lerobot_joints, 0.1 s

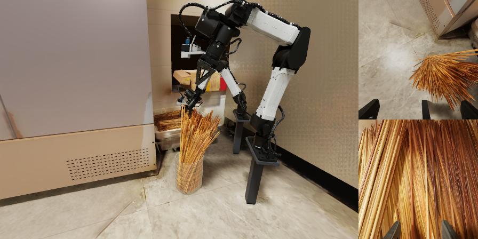R joints -25 126 60 4 -36 -46, 432 -319 252, 59 37 -71, 52 -85 -1, 46. L joints 12 78 98 -83 6 12, 280 274 605, 46 -1 -89, -2 -100 0, 94. Camera 252 908 681, 15 -92 -35, -99 -16 0
{"right_j1.pos": -24.7, "right_j2.pos": 126.0, "right_j3.pos": 60.2, "right_j4.pos": 4.2, "right_j5.pos": -35.9, "right_j6.pos": -46.4, "right_grip.pos": 49, "left_j1.pos": 12.1, "left_j2.pos": 77.9, "left_j3.pos": 98.0, "left_j4.pos": -83.4, "left_j5.pos": 5.7, "left_j6.pos": 11.7, "left_grip.pos": 100}

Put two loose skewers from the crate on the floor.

{"right_j1.pos": -24.7, "right_j2.pos": 126.0, "right_j3.pos": 60.2, "right_j4.pos": 4.2, "right_j5.pos": -35.9, "right_j6.pos": -46.4, "right_grip.pos": 45, "left_j1.pos": 12.1, "left_j2.pos": 77.9, "left_j3.pos": 98.0, "left_j4.pos": -83.4, "left_j5.pos": 5.7, "left_j6.pos": 11.7, "left_grip.pos": 100}
